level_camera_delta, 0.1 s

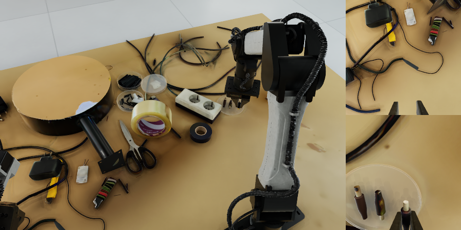R 224 664 645, 8 99 7, 96 -6 -26, 9. L -285 506 203, 6 86 50, 99 -1 -11, 20. Camera 691, 1 75 67, 100 -1 0

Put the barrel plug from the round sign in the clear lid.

R496507509505499505497 L500500500500500500501
